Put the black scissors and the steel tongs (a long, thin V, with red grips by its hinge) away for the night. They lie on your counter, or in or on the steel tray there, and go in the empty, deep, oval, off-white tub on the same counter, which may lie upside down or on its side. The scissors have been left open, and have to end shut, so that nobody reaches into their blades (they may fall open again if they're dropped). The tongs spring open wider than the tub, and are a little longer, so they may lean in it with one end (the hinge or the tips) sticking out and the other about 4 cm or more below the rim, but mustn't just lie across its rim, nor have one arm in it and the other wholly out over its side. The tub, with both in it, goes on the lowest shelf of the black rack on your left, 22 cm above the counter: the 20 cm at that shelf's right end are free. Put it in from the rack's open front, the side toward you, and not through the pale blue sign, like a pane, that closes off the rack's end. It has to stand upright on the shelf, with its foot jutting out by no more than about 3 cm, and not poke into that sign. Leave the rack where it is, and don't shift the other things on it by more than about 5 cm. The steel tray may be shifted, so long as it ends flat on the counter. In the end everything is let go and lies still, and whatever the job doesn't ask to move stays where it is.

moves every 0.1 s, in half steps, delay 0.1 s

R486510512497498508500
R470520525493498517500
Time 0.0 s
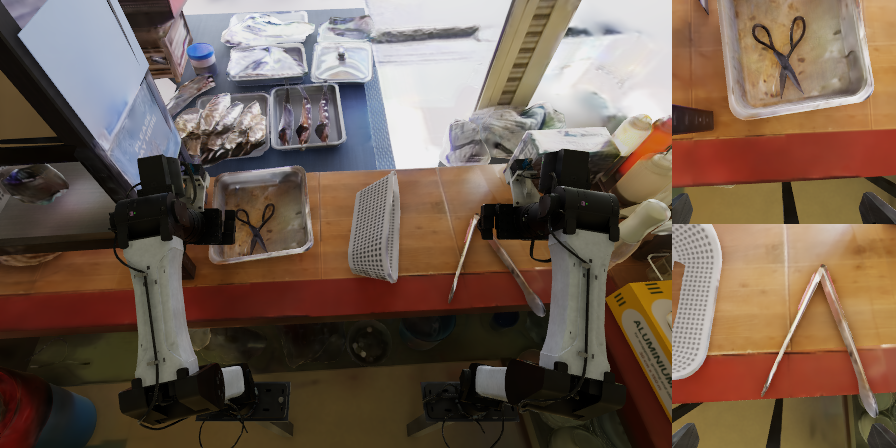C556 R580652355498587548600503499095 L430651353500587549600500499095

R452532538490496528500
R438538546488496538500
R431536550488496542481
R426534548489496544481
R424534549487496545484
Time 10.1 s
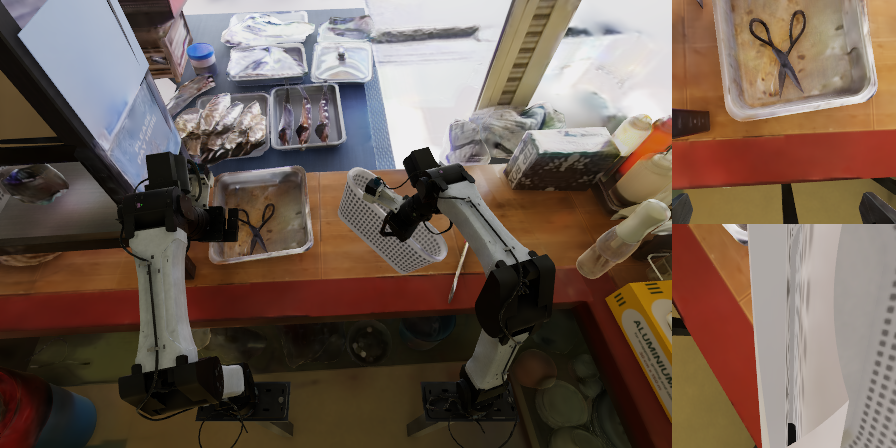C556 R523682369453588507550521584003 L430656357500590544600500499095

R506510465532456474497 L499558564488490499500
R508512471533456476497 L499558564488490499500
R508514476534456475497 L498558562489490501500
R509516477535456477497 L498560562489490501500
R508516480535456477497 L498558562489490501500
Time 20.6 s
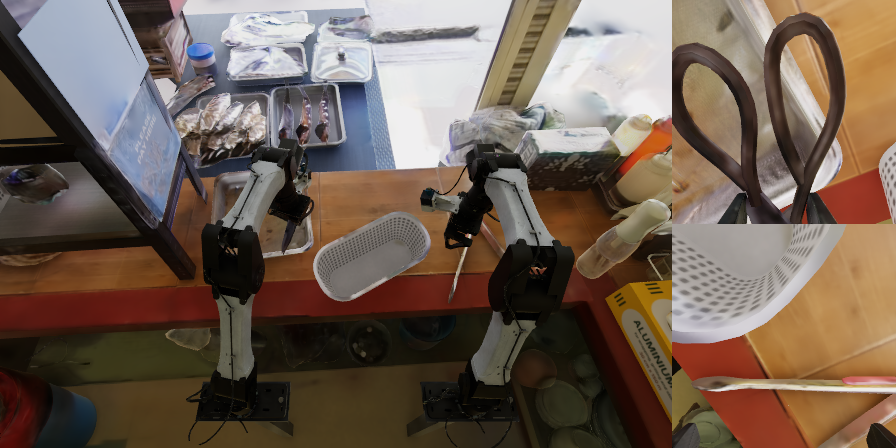C556 R570690375488599503545503589093 L467697388505600506591498459035

R542522516487556505500 L578430484516536496490
R541522517488556504500 L578432486516536496490
R538522521490556503500 L578436484514538497490
R539524523492556502500 L580438485514538497490
R540526524494558501500 L580448485514538497490
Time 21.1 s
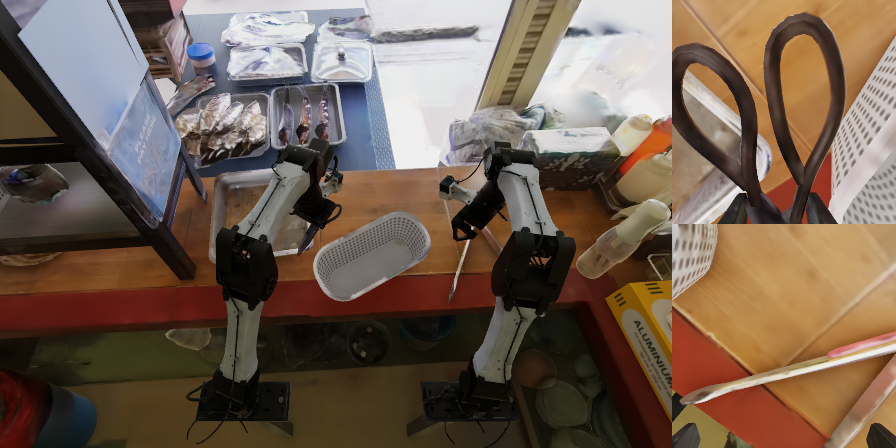C556 R580694380488599503572507569093 L483691382507600506580498439035

R543528525496558500500 L579464483510538497490
R544528529499558498500 L579478483508538498490
R545528530500558496500 L582486484508538498490
R546528532502558495500 L582488484508540498490
R546528532503558494500 L585492485508540498490
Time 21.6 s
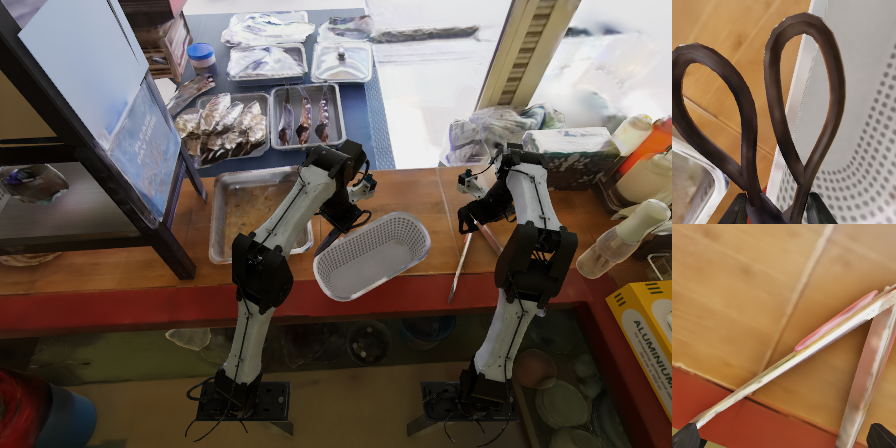C556 R587698385489599505590508544093 L497687377509599507565499424035

R545528530505556493500 L582492489509538495490
R533522524506542495500 L559492496509528495490
R529522521504536495500 L548494497509524495490
R524526515503534496500 L543494500509522495490
R523530510501532497500 L545494504511520494490
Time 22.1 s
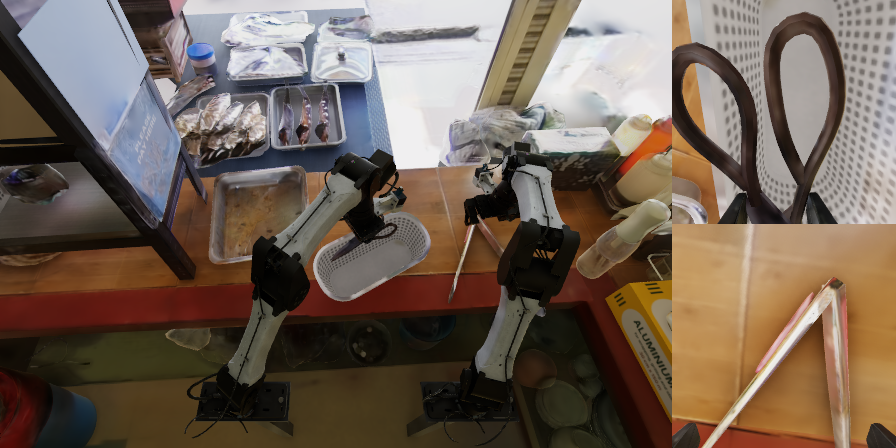C556 R595701391495599513599503515093 L512688371510599504547499412035

R522530507500528496500 L544494506510518493490
R518528504498522496500 L538492507508516494490
R514526502498518496500 L534490509510514493490
R512524501497514499500 L529490512510512493490
R511524499497514499500 L527492508508512494490
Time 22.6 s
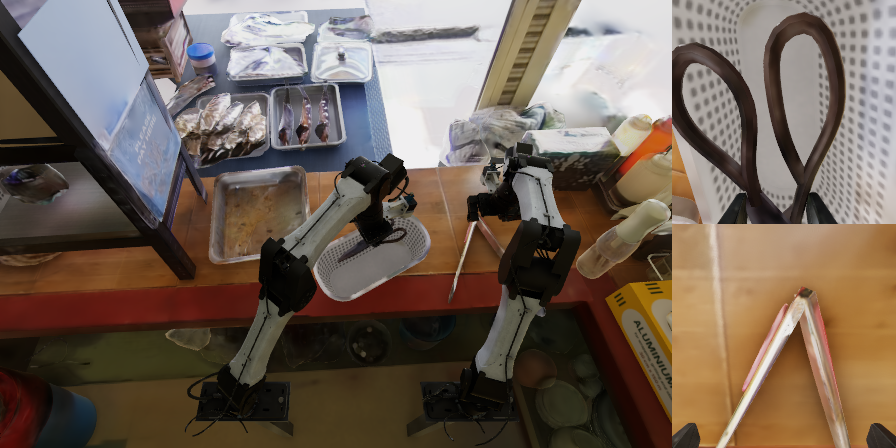C556 R598703393498599516600502502093 L517689369511599504541499409035

R511524499497514499500 L529494508508512494490
R510524497496514497500 L531496507508512494490
R510524497496512497500 L530494509508512494490
R506524495496508497500 L524492512508510494490
R503522494495506498500 L520490517508508494490
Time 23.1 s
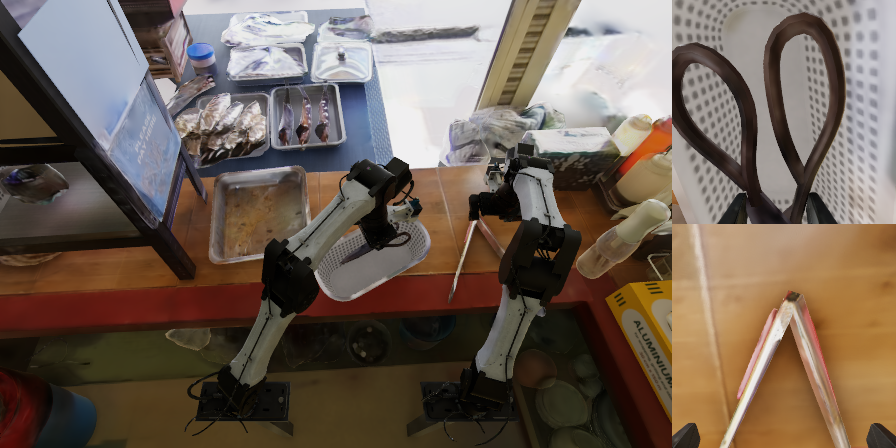C556 R599703394499599517600502496093 L519690367511599503537499407035

R503522492495506498500 L516488517508506494490
R503518494495504498500 L515486515510506493490
R503518494496504500500 L513486516508504494490
R502516495 L512486514509504495490
R502512495 L511486512509504495490
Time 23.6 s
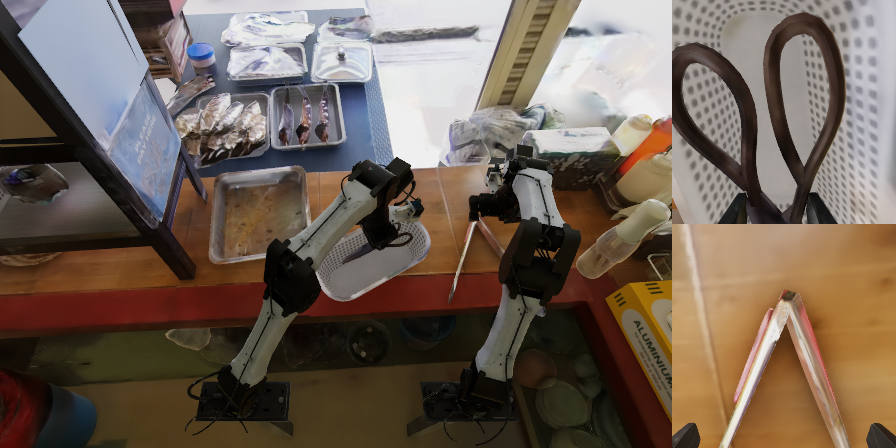C556 R599705394500599516600501494093 L520690368512599504535499406035

R501506497 L507492510505502497490
L505498506
L505498504
L502500504
hold
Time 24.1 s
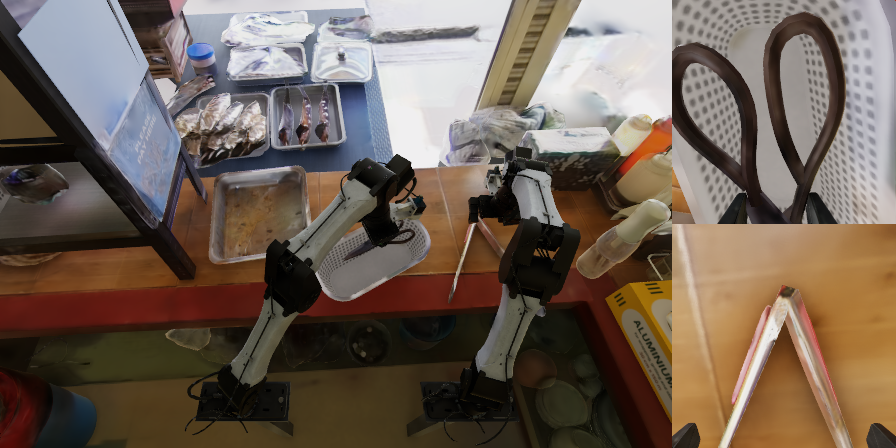C556 R600706393500599515600501493093 L521689369514599506534501406035

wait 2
L501514502
L501526502500496500490
L499552498499494503490
L501560497500490500490
L503554501505488497490
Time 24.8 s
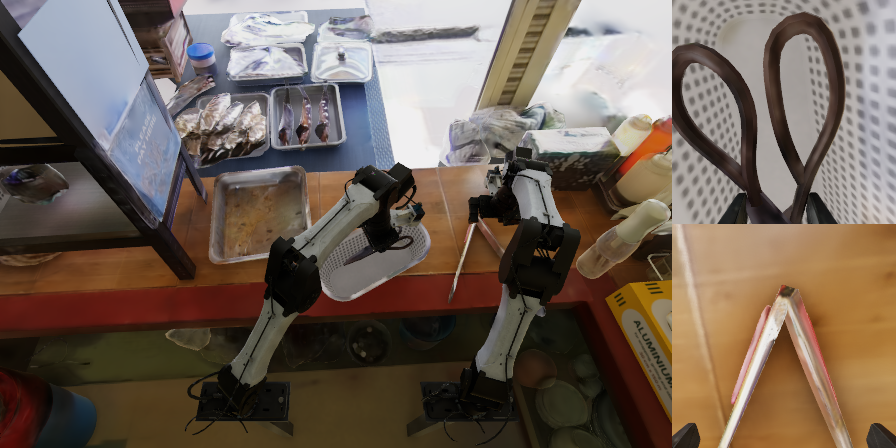C556 R600706393500599515600501493093 L521698369510599502534498406035

L508544507510488493490
L510536511512490489490
L511532512512492489490
L508516511511494490490
L508508511511496490490
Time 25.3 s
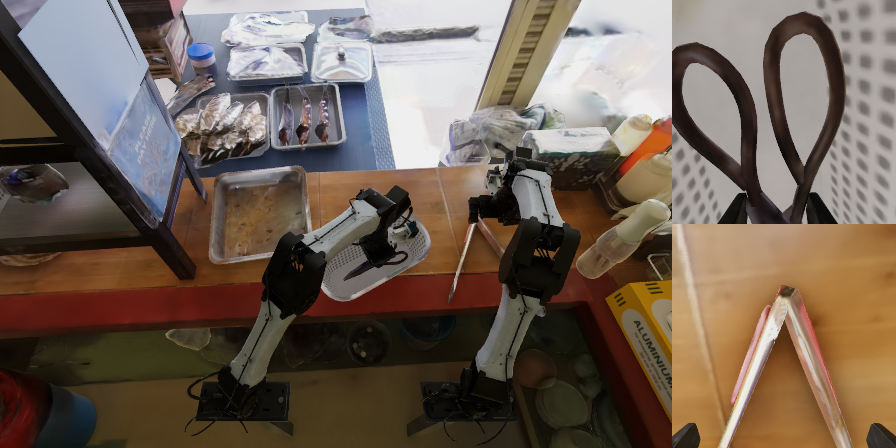C556 R600706393500599515600501493093 L521715367508600501537498407035

L507506510510496493490
L503508505506496495490
L502504504506496495490
L499504503504496495490
L497500499503496496490
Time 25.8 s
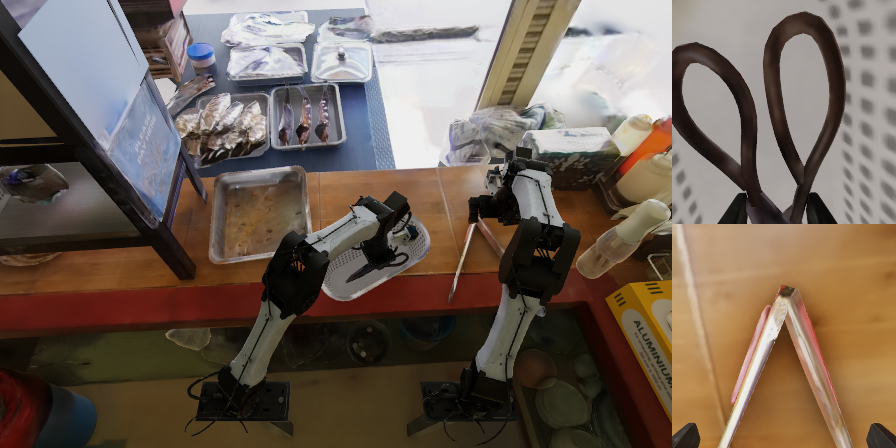C556 R600706393500599515600501493093 L522720369511599504537499407035

L497496499503496496490
L497500499
L495504498
L495506498
L495502498
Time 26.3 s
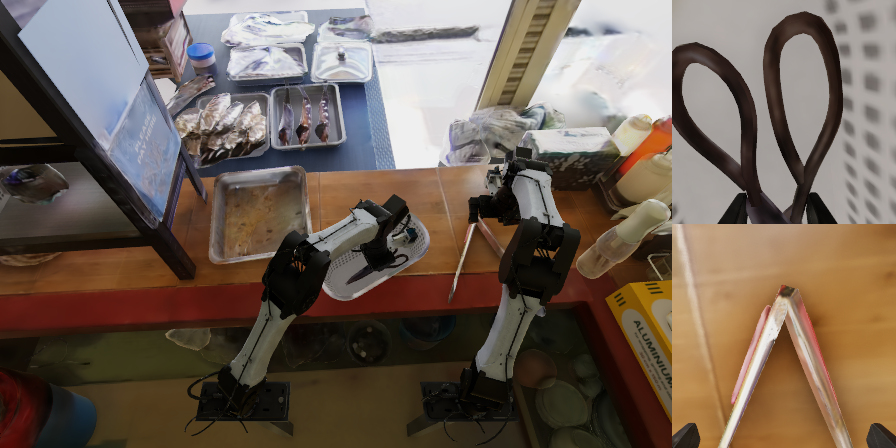C556 R600706393500599515600501493093 L522723369512599505537500407035

L495498498
L494496497
L493496495
L493496495
L493494495
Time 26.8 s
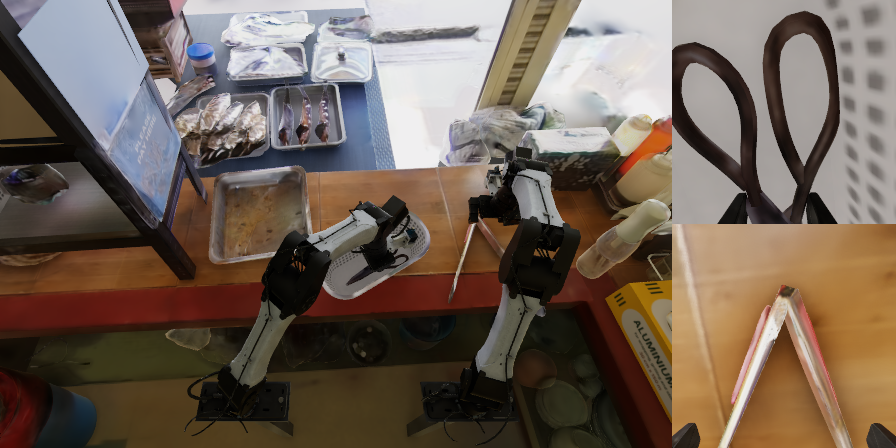C556 R600706393500599515600501493093 L522724369513599506538500407035

L493494495
L495494494
L495494496
L499492498
L499494498
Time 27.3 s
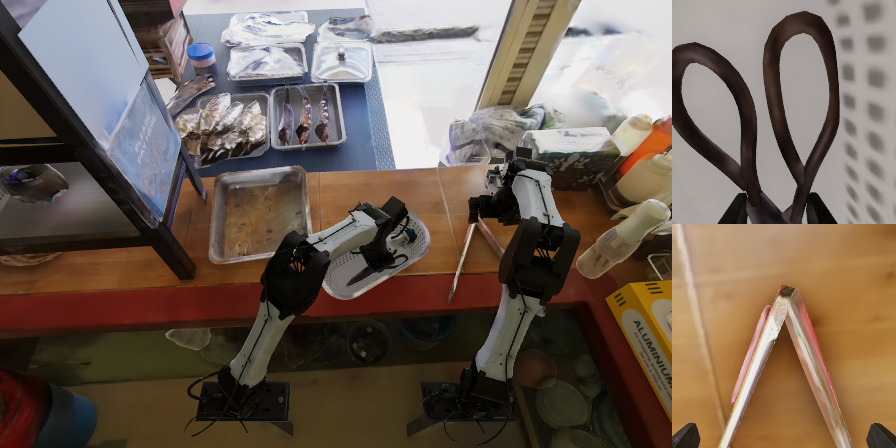C556 R600706393500599515600501493094 L522724369513599506539500408035

L500494500
L501494502
L501494502
L502494504
L502496504
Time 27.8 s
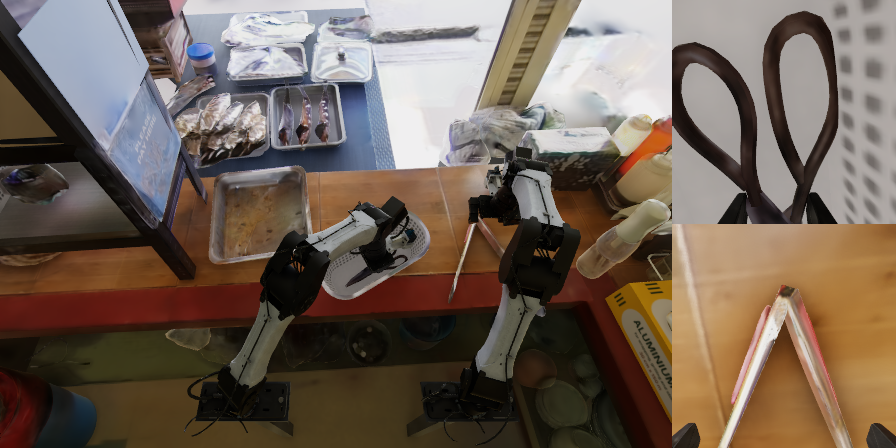C556 R600706393500599515600501493094 L522723368512599505539500408035

L505496504
L505496504
R500508500 L505496504
R501516502 L503496505
R501526502 L502496504502500499514
R501532506 L502496504502500499512
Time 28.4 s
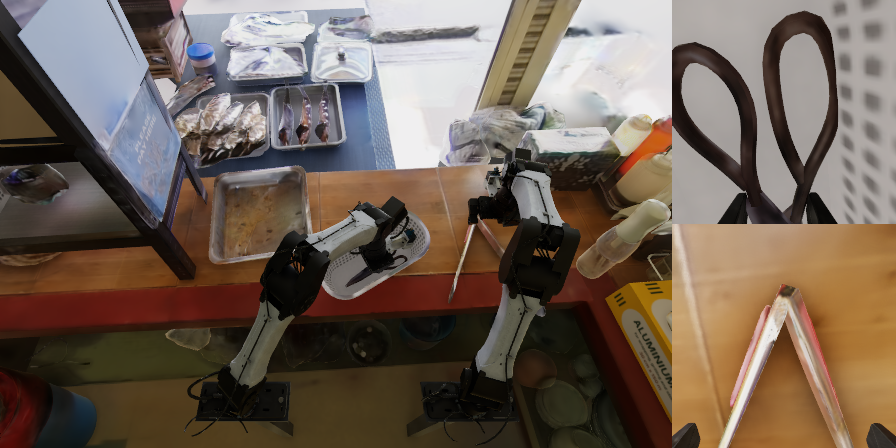C556 R600708393500599515600501493094 L522723368512599505539500408036

R502540508 L501466502502500499513
R501546511 L501440502
R501540511 L500440500
R501540511 L495432496
R501540511 L489434488494500505500
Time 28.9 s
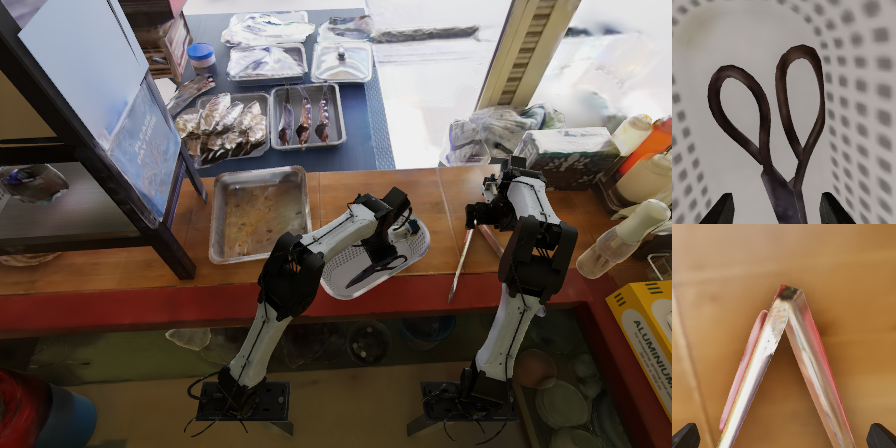C556 R600714393500599514600501493094 L523714370515598508539502408049

R500540509 L485438485493500508500
R500538509501500497500 L485440485493500508500
R500532509 L484454482491500509500
R500526509 L484464482490500507500
R501522506 L484480483489500508500
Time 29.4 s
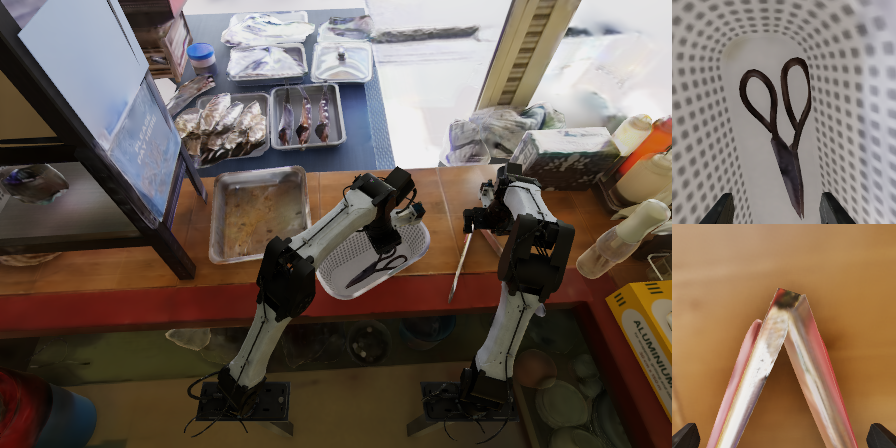C556 R600720394500599515600501493094 L524696371517598511539503408049

R502520504 L485496485488500511500
R501516502 L489512488489500510500
R501516502 L492526489488500511500
R499516503 L492538489486500512500
R500518500 L495530494488500511500
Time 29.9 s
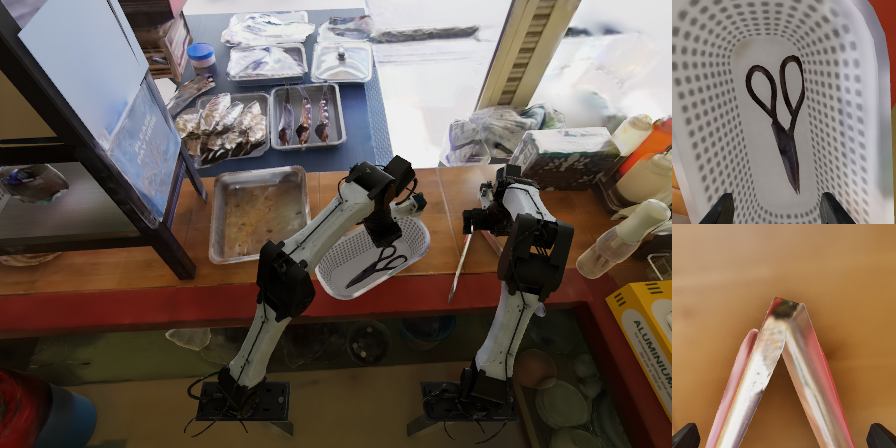C556 R600722394500599516600501493094 L522687369517598511539503408049

R500520500 L498528496489500508500
R500520500 L498530496489500508500
R498520501 L497534495487500509500
R498516501 L498538496487500509500
R499514498 L500544496487500509500
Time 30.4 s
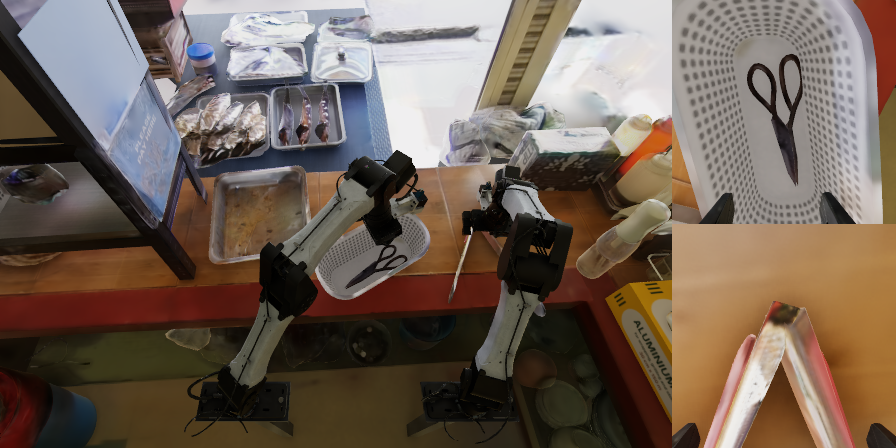C556 R600723394500599516600501493094 L522683369518598511539504408049

R500512500 L499548494488500511500
R500510500 L500550496487500509500
R499510498 L502550499489500508500
R500510500 L503548501489500508500
R500508500 L504542500490502507500
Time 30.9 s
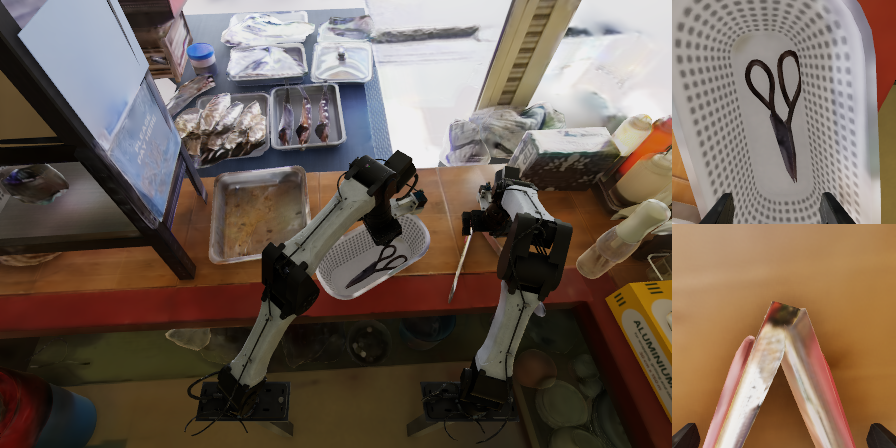C556 R600724394501599516600501493094 L522685369516598509539502408049

R500506500 L502526499495502503500
L501506497
L500496496
L502486499
L503484501
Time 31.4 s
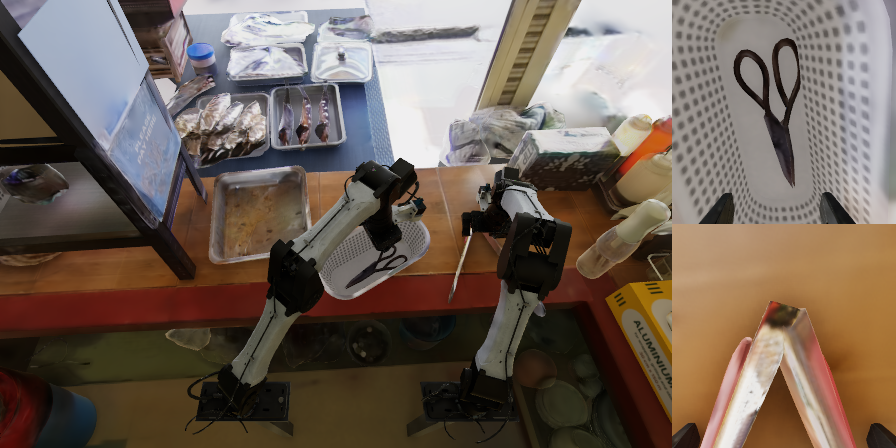C556 R600725394501599515600501493094 L522691368512599504539499408049

L503482501
L502484499
L500490500
L498496501
hold
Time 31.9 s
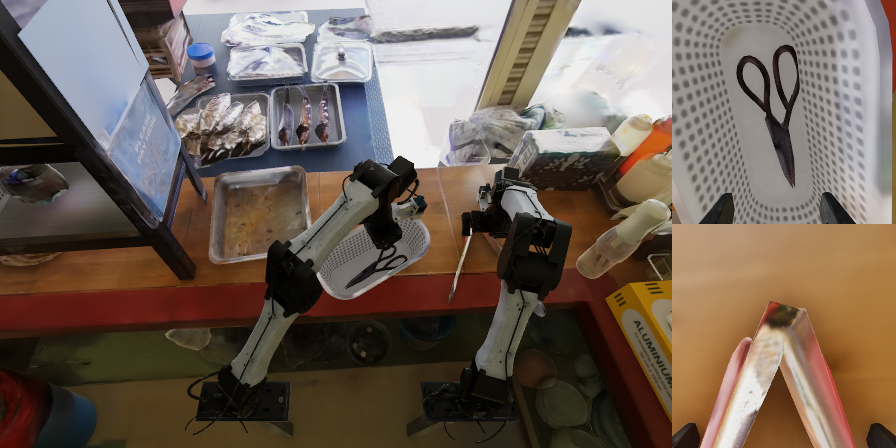C556 R600725394501599515600501493094 L522689368514599506539500408050

hold
hold
R500500500500500500460
R500500500500500500460
R499500498500500500460
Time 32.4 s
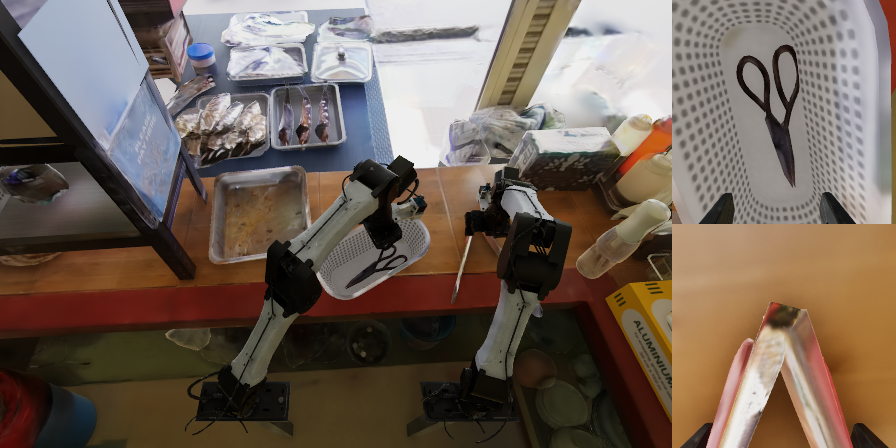C556 R600725395501599516600500492065 L522689368514599506538500408050

R499500498500500500460
R501500497500500500460
R500500496498500501473
R500500496498500501479
R500500496498500501479
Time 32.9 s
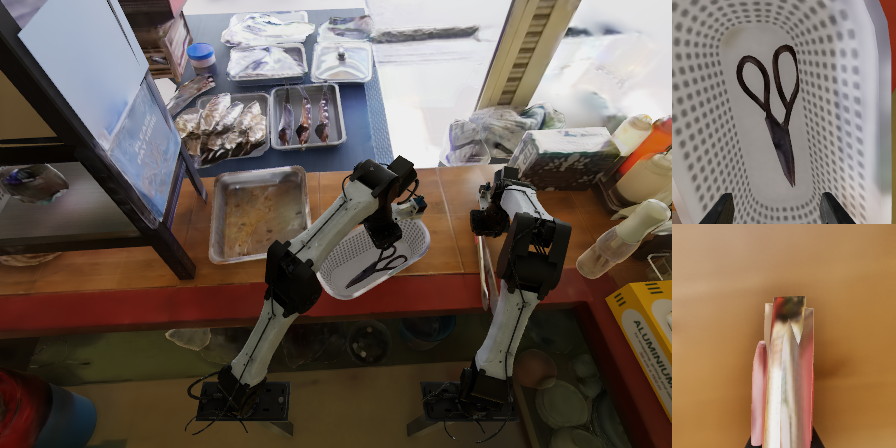C556 R600725395501599516600500492021 L522689368514599506538500408050

R500500496498500501479
R500500496
R500500496
R500500496
R498500496
R498500496
R498500496
R498500496
R498500496
hold
R498500496
R498500496
R498500496
hold
L486496491499488498500
L474490484498476496500
R498476496 L460478476502460490500
R498450496 L457456482509450482500
R494422497491508505490 L453450484513442477500
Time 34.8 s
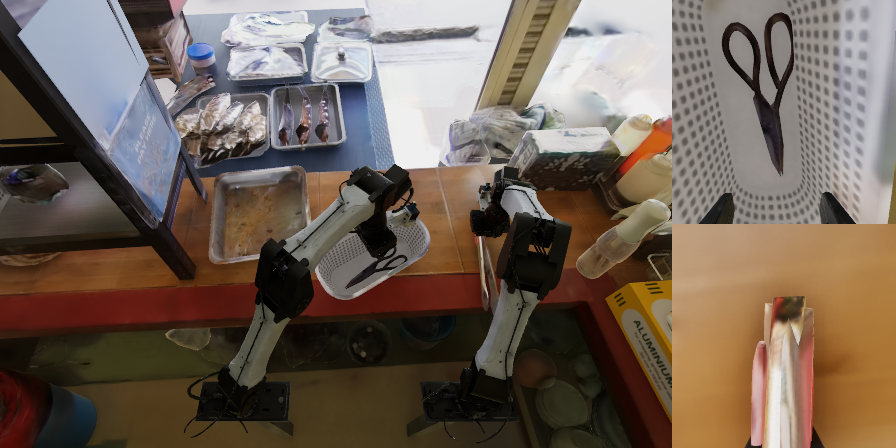C556 R600724394500599514600501492021 L517692363511599502547497412050

R492398506489518508490 L457456491516440474500
R496414513496516505490 L476470501511454478500
R479424495493522504490 L481478503510458481511
R462434475487526505490 L482482505512460480511
R457426482488528504490 L473486496509460482506
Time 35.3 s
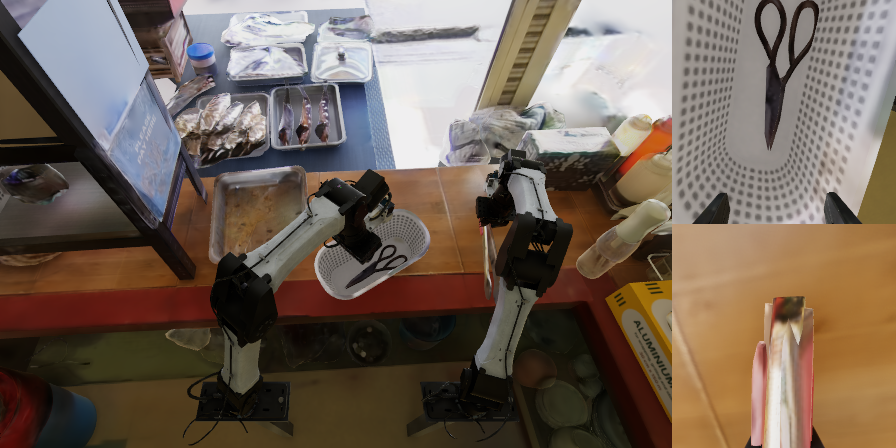C556 R599711393498600506599503483021 L508687358518598511569496428057

R451416492499530498490 L465476494511456478500
R448418487502532495490 L463470494515452476500
R460436485502528495490 L471476497512460480500
R460422492511528492490 L470476498512456480500
R458404497519532490490 L465480498514452479500
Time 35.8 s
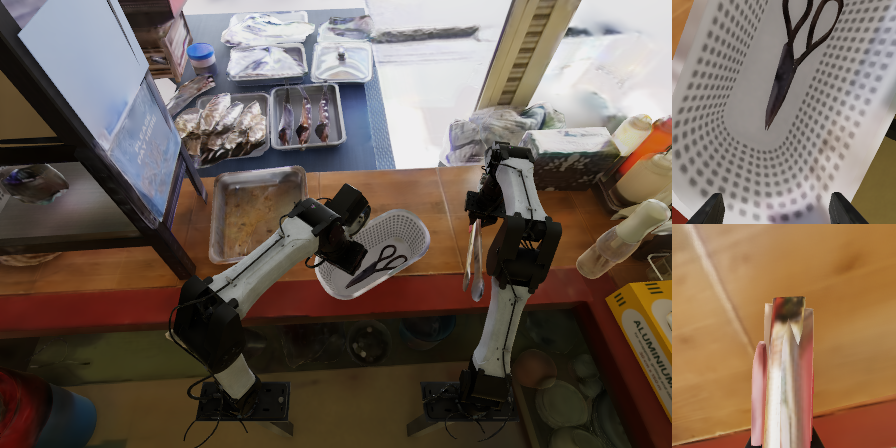C556 R589704389497600495595501468021 L500686352524595519583490445060

R449394497526536489490 L451486488513446477500
R439392496528538490490 L445480486516442474500
R434404494527540491490 L445474490517440473500
R434418494525542491490 L446476492517440473500
R430432496521546493490 L444480493517440476500
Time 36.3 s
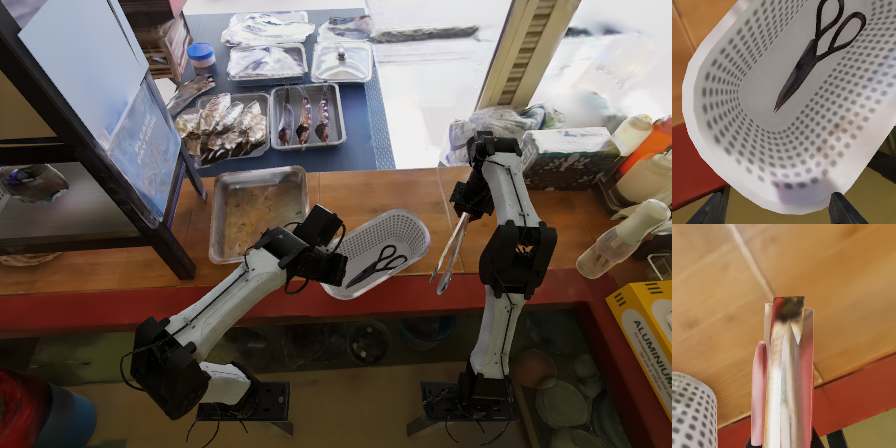C556 R579693387502600501589499454021 L492685345528592529593482467060

R428438497522548495490 L443484491517440476500
R428440500523552497490 L441486490516440474500
R429438503525552496490 L442486492516440474500
R453438509526540498490 L458486502512452480500
R459442512528536497490 L462486504511458483500
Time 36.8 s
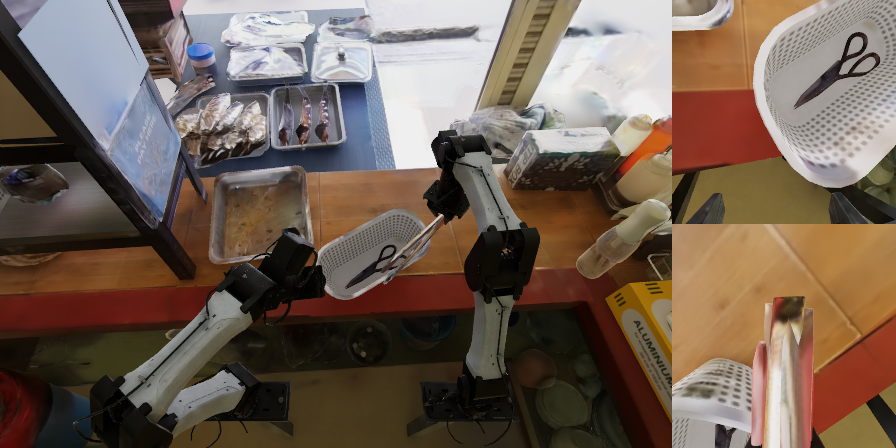C556 R561689384507600501573496432021 L480684338529584545595468498060

R464450512528534497490 L464488505510462485500
R464452512528532497490 L462492502510462485500
R464452514528526497490 L468488503511468487500
R470452516529522499490 L471490506511472490500
R479452516529520499490 L477492508508476494500
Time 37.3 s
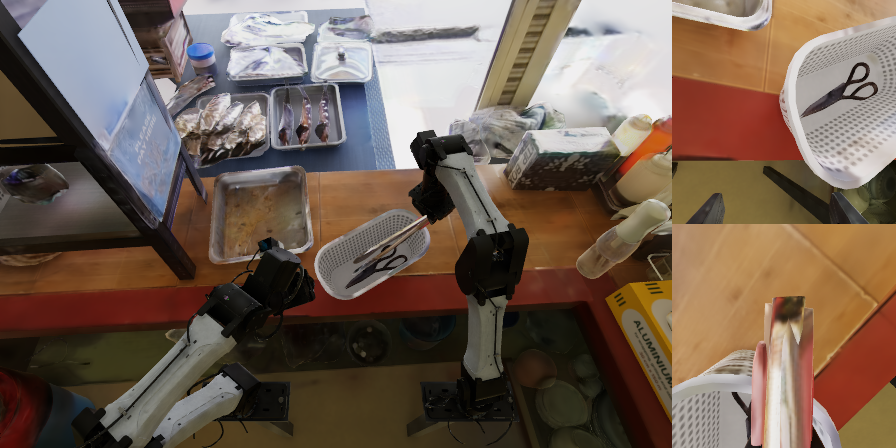C556 R553688384511599503561496421021 L474683336528580553591460513060

R482452516529516499490 L480492508508478494500
R482454516530514500490 L480492508508480494500
R480454517530512500490 L480494506508480494500
R480454517530512500490 L480492506507480496500
R482454521530512500490 L481492508507482496500
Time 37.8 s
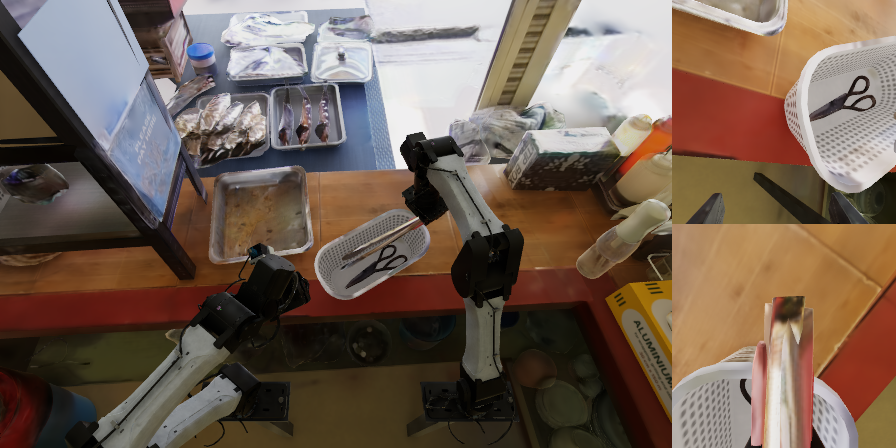C556 R550687383513599505555496417021 L472683335526578557587456520060

R488454520528508501490 L486492507506486499500
R492454520526506502490 L489496508504490500500
R497456520526504502490 L491496509504492500500
R497456520526504502490 L491496509504492500500
R497456520524502503490 L493494508504494500500
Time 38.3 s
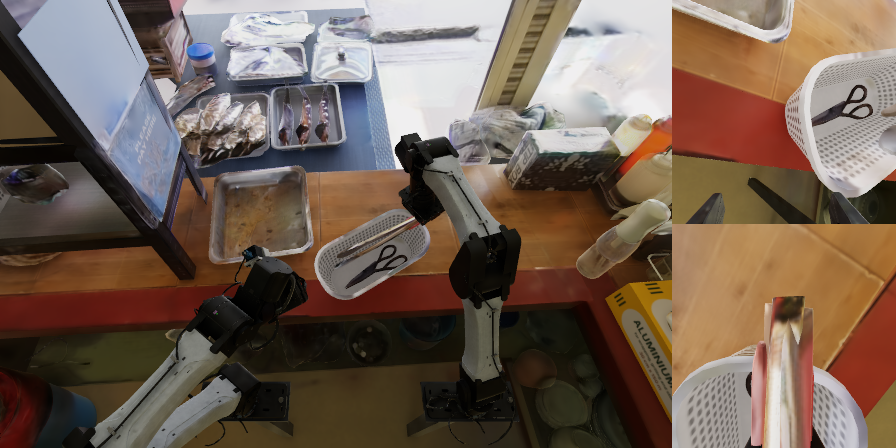C556 R548687383515599506552497415021 L471683335525577559586454523060

R495454521524502503490 L495494507504494500500
R496458518522500502490 L497494506
R496470513517500502490 L498496505
R497486511510500502490 L500496504
R499498507 L502496504
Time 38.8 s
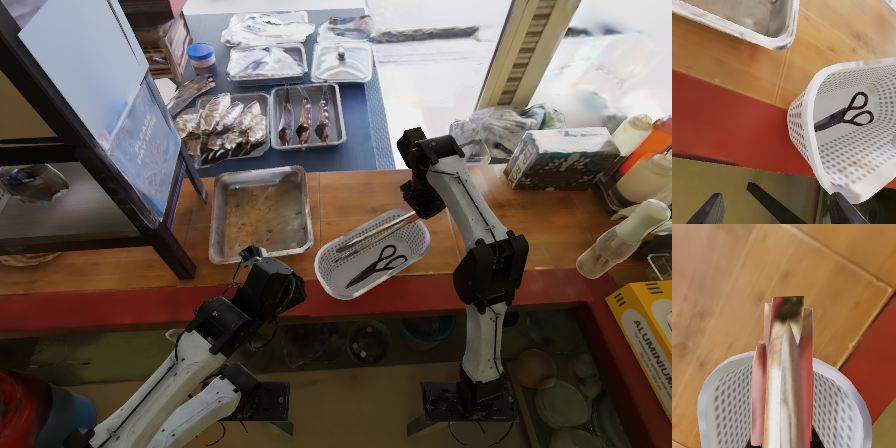C556 R548682385514598515552506414021 L470683335523576561585454525060

R500506504
R500508500
R500508500
R500508500
R502508499
R502508499
R502508499
R500508500
R500506500
R500516500499500494490
R500526500501500488490
R498544501505502475490 L515508515
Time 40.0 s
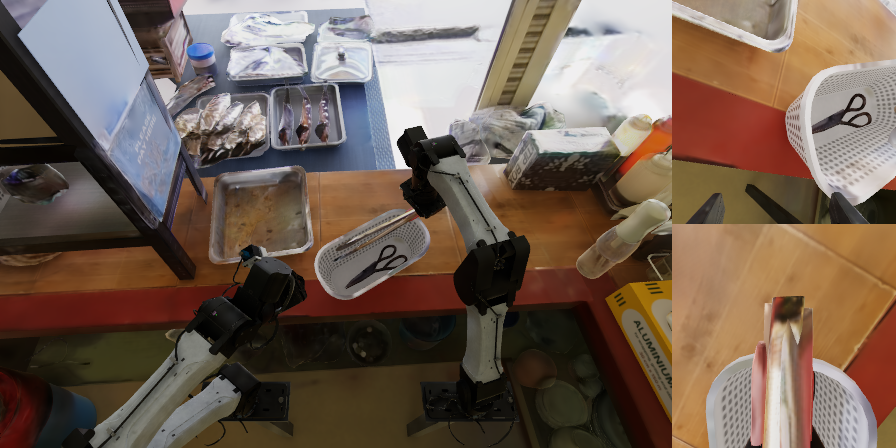C556 R548682385515597517551507415021 L470682336524575561585453525060

R495550503514502466490 L526516529
R495546507519502463490 L537522540
R500530513524504467490 L537522540
R506510520528506472490 L531516533
R511494521526506480490 L519510524
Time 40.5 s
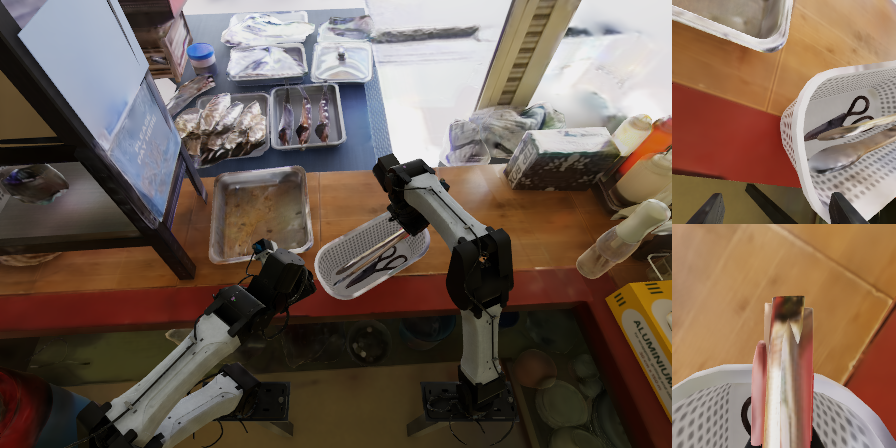C556 R546695383532593516554497416021 L474686340523577560585455526060

R508488516519504485490 L516506521
R506484512517504489490 L514508518
R506486508513502491490 L513512516
R504490503509502491490 L512512514
R504488503509502491490 L511512512
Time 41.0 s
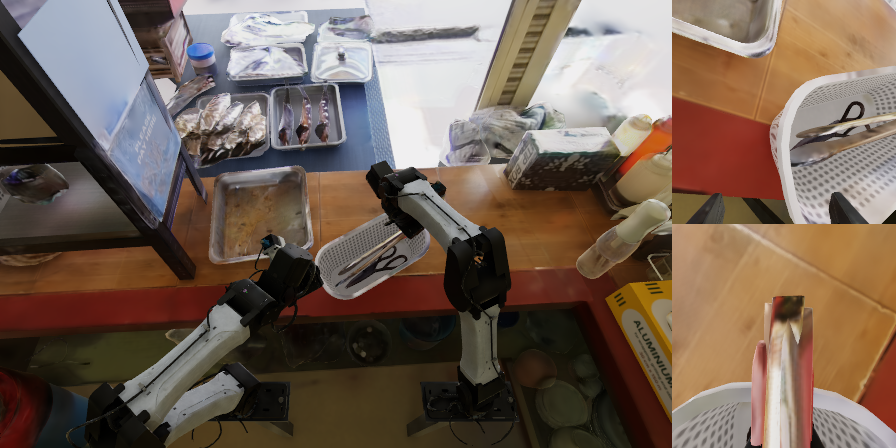C556 R547698385541588524552499415021 L478687345523576560585454526060

R504490503508502494490 L511512512501502502500
R504494500507500492490 L510510511
R504492500505500493490 L505508506
R503492501504500495490 L504506503
R503492501
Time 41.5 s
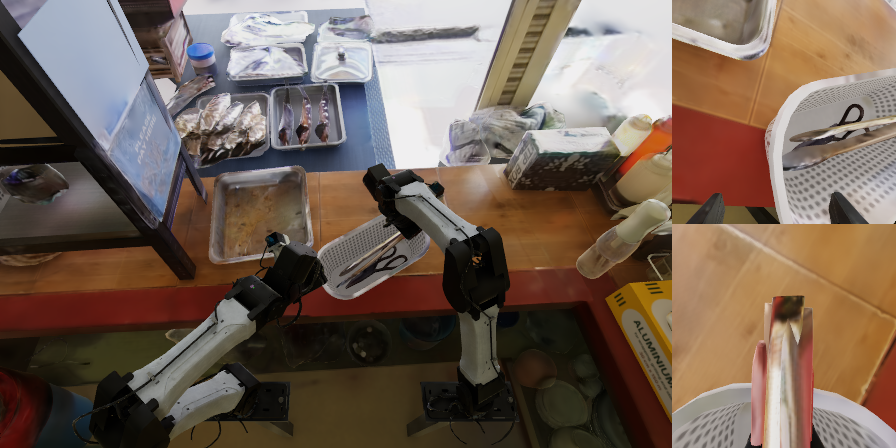C556 R547698385544586526552499415021 L480689347523576560585454526060

R504490500 L500504500
R504490500 L499506498
R503490501 L499506498
R503492501 L499506498
R502492499 L499506498
R502492499 L499504498
R502492499
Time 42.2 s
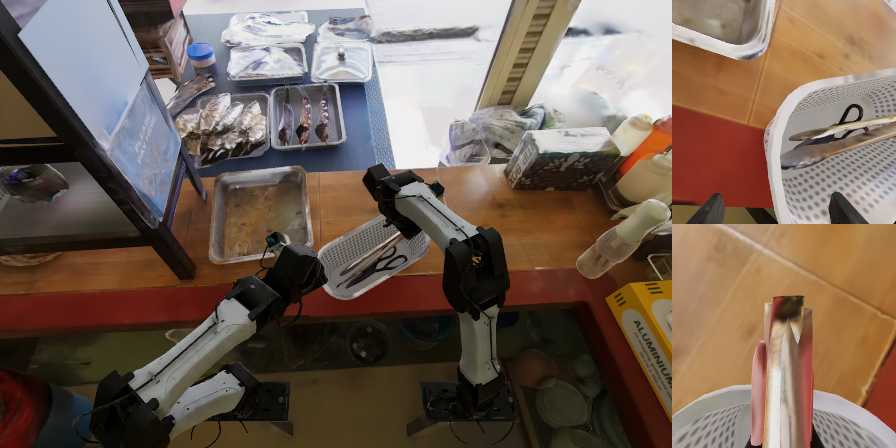C556 R547698385544586526552499414021 L480689347524576561585454525060

R502492499
R502492499
R502494499
R502496499
R502498499
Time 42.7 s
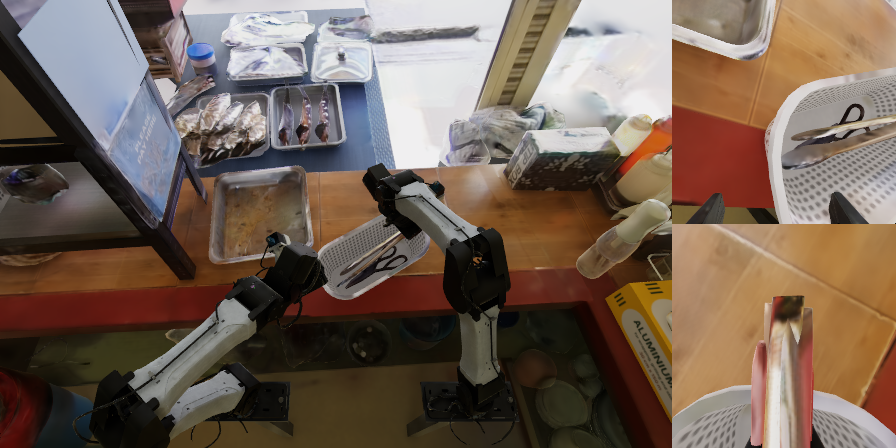C556 R547697385545585527552500414021 L480689347523576561585454525060

hold
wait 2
R500500500500500500505 L502506504
L504510507
R500500500500500500529 L504514512
R500500500500500500528 L505514513
